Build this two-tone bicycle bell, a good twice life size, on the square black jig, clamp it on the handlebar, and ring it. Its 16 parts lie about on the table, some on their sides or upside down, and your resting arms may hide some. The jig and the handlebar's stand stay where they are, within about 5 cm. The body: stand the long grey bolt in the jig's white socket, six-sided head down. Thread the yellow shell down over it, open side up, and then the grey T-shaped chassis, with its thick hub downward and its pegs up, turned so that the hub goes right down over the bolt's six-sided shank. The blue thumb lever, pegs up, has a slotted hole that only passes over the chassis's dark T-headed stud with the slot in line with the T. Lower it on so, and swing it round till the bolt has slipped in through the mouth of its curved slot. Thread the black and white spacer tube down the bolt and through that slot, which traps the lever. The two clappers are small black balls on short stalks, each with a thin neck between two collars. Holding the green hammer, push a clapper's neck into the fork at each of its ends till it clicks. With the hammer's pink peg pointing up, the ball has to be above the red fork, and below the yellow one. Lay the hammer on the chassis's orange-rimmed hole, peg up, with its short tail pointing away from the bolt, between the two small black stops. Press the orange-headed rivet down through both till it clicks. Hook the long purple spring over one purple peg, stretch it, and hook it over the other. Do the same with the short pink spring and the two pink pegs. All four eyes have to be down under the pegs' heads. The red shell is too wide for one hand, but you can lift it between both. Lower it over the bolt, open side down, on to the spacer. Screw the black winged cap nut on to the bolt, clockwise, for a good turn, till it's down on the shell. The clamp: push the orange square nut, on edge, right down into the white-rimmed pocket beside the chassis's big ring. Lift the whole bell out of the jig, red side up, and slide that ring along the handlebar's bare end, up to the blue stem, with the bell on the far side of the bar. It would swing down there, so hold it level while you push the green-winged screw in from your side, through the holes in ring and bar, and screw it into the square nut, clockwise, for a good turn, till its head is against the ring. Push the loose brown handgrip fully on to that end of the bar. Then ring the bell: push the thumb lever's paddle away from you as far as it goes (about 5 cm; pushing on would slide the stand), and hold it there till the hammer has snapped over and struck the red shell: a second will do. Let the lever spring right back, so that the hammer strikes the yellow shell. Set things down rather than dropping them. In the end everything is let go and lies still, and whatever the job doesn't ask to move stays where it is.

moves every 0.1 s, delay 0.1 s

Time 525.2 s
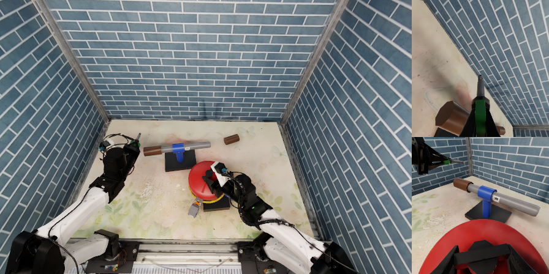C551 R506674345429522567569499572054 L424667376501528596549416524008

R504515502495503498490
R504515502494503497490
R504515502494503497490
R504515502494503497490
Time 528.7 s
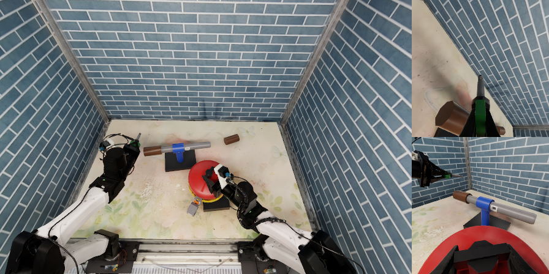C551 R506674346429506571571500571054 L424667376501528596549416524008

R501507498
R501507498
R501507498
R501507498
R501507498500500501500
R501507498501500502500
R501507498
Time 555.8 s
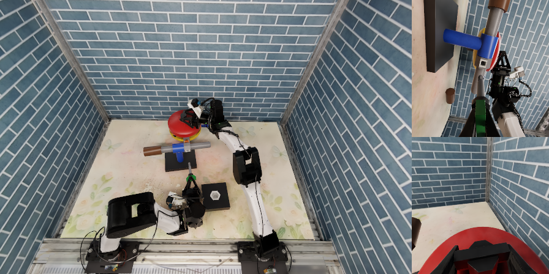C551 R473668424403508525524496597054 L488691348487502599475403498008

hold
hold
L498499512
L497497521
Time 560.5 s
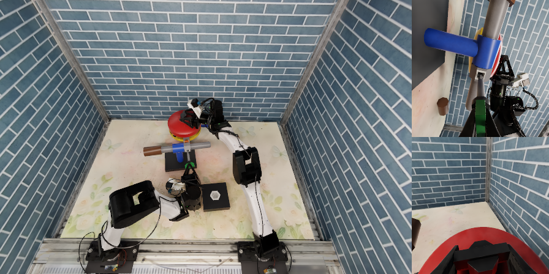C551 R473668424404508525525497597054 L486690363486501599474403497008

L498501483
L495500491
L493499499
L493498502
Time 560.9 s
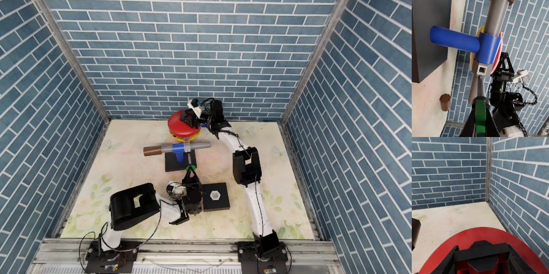C551 R473668424404508525525497597054 L487690360487501599475403498008

L494499503
L494499506
L494499507
L497499504
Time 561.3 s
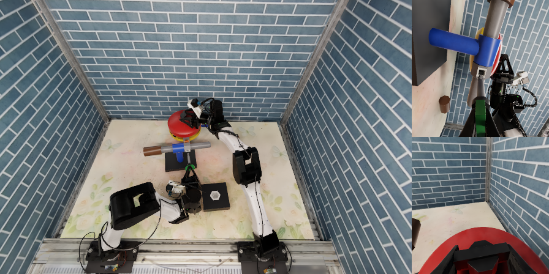C551 R473668424404508525525497597054 L486690361486501599475403497008

L499498501
hold
hold
hold
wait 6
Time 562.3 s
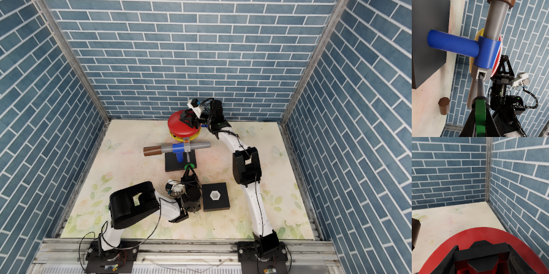C551 R473668424404508525525497597054 L486690362486501599475403498008

hold
L499498499
hold
hold
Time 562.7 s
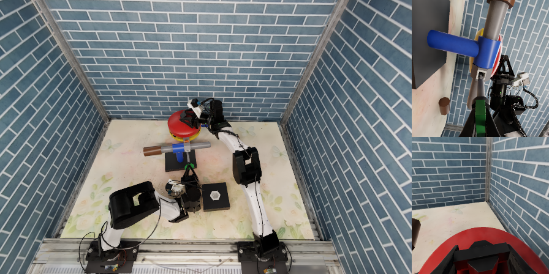C551 R473668424404508525525497597054 L486690362486501599475403498008

hold
hold
hold
hold
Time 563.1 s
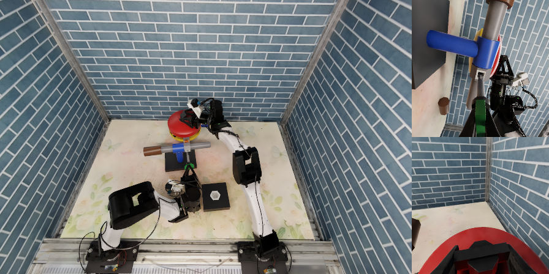C551 R473668424404508525525497597054 L485690362486501599475403498008

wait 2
L500500502
L500500503
L500500504
L499500505
L499499506
L499499507
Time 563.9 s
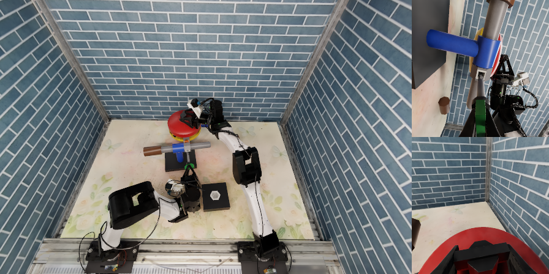C551 R473668424404508525525497597054 L485690363486501599475403498008

L499499507
L500499507
L500499507
L500499507
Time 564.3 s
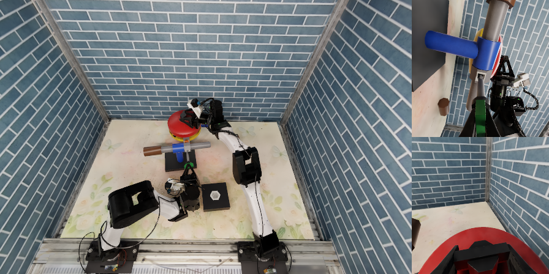C551 R473668424404508525525497597054 L485690364486501599475403498008

L501499506
L501499505
L502499505
L502499504
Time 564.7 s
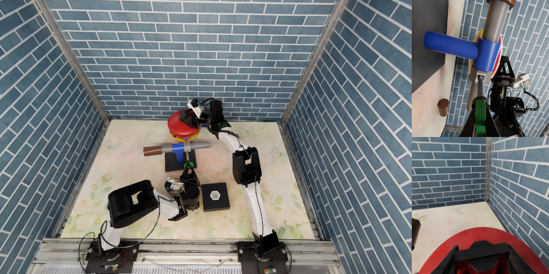C551 R473668424404508525525497597054 L485690364486501599475403498008

L501499504
L501500504
L501501502
L501501502
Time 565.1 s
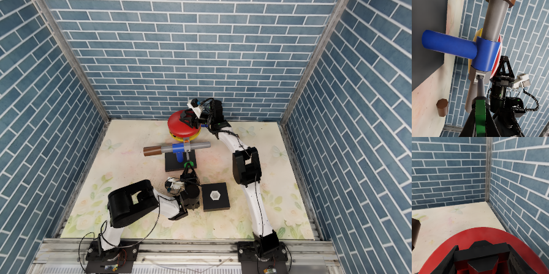C551 R473668424404508525525497597054 L485689365486501599475403498008

L501501502
L501501502
L501501497
L502501492
L503501488
L503501484
L502501481
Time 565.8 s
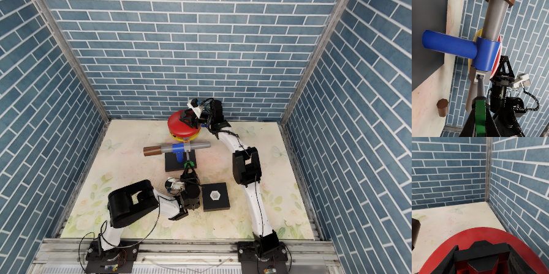C551 R473668424404508525525497597054 L485689364486501599475403498008

L501502480
L498502484
L494501492
L493501499
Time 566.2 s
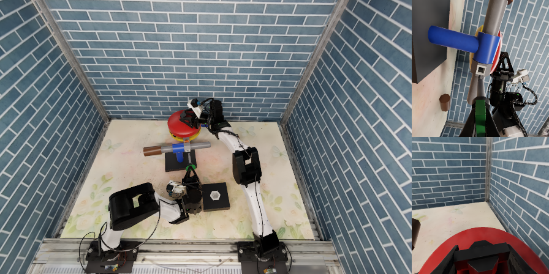C551 R473668424404508525525497597054 L487690360487501599475403498008

L493501501
L494501502
L494501505
L494501505
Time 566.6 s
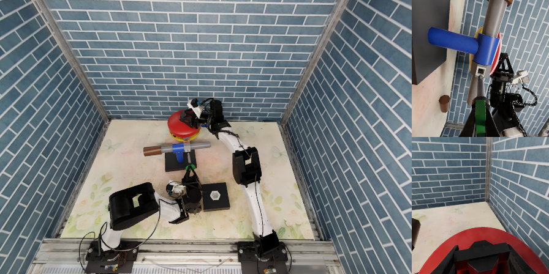C551 R473668424404508525525497597054 L486690361486501599475403498008

L497501503
hold
hold
L500501498
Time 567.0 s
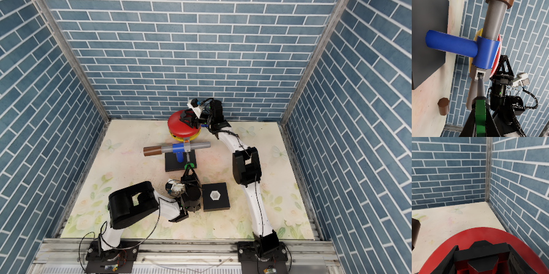C551 R473668424404508525525497597054 L485690363486501599475403498008

L499501498
L499501498
L499501498
L499501498
L499501498
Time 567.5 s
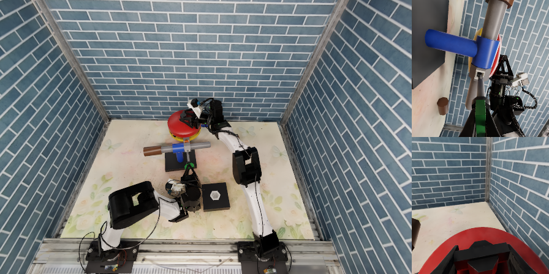C551 R473668424404508525525497597054 L485689363486501599474403497008

L499502498
hold
hold
hold
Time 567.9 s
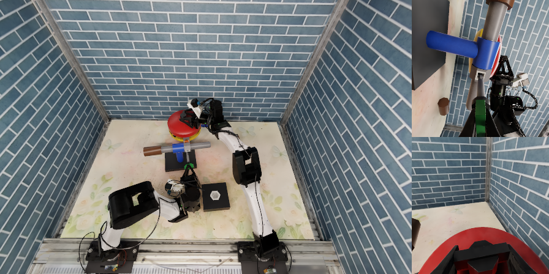C551 R473668424404508525525497597054 L485690362486501599475403497008

hold
L501500495
L502500489
L502500485
L502499484
L500497488
L497496497
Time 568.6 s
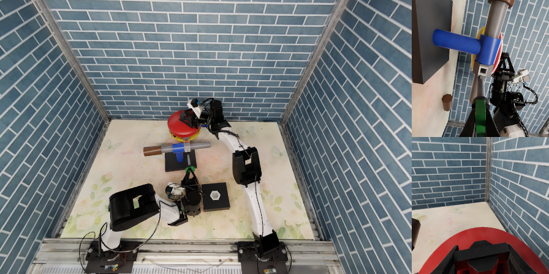C551 R473668424404508525525497597054 L487691358488501599476403498008

L496496503
L496495505
L497495507
L497496510
L497496510
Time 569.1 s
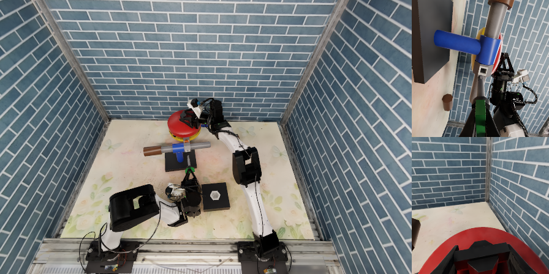C551 R473668424404508525525497597054 L486691359486501599476403498008

L499495508
L501495505
L502495504
L502495503
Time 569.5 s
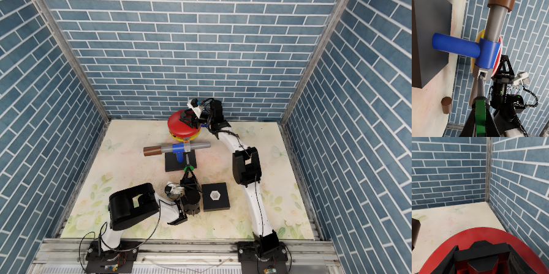C551 R473668424404508525525497597054 L485691360486501599476403498008

L502495503
L502495503
L501496502
L500498501
hold
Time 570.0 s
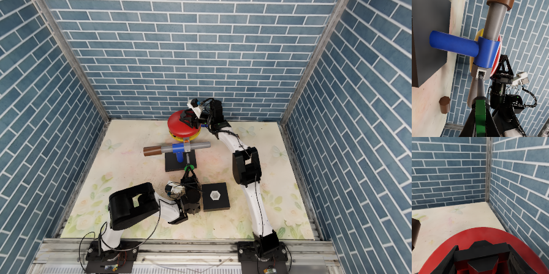C551 R473668424404508525525497597054 L485690361486501599475403498008

hold
L501499497
L501499493
L501499490
L500500487
L499501491
